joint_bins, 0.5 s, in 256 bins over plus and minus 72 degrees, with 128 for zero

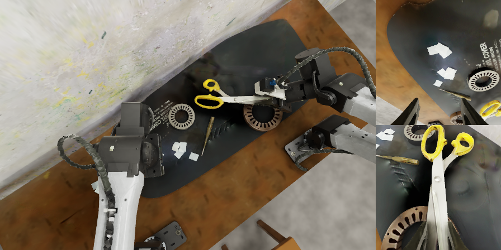R joints -1 54 22 -29 -37 -46, 207 -213 66, 39 59 -70, 82 -57 -2, 27. L joints -32 90 76 -76 6 -96, 222 148 138, -5 -10 -99, 90 -44 0, 54. Camera 153 88 764, 15 -10 -98, -54 -84 0

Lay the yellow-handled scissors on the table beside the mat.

197 146 134 156 169 174 0 127 128 127 130 127 128 150
